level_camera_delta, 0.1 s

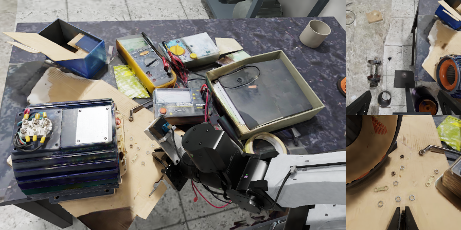R 34 526 215, -62 65 44, 58 0 82, 8. L -386 252 145, -12 89 45, 97 0 25, 95. Camera 555, 11 85 52, 99 -13 0

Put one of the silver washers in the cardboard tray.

R507493496501499501496
